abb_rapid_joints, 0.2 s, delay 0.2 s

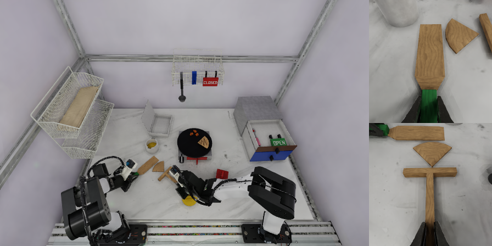R joints 65 104 47 9 11 12, 212 75 30, 46 52 -72, 75 -66 0, 11. L joints 28 82 20 -5 46 59, 258 300 17, 57 -51 -64, -67 -74 0, 18. Camera -126 54 890, 65 -1 -76, 0 -100 1
T_ROB_R: MoveAbsJ [64.5,103.8,47.3,9.3,10.8,12.1], vmax, fine, tool0;
T_ROB_R: g_MoveTo 11.5;
T_ROB_L: MoveAbsJ [28.1,81.7,19.9,-5.0,45.7,58.8], vmax, fine, tool0;
T_ROB_L: g_MoveTo 17.5;

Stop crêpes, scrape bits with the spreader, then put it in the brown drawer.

T_ROB_R: MoveAbsJ [64.5,104.7,47.7,10.1,10.9,12.5], vmax, fine, tool0;
T_ROB_R: g_MoveTo 0.0;
T_ROB_L: MoveAbsJ [27.9,82.2,19.8,-4.3,44.9,58.4], vmax, fine, tool0;
T_ROB_L: g_MoveTo 0.0;
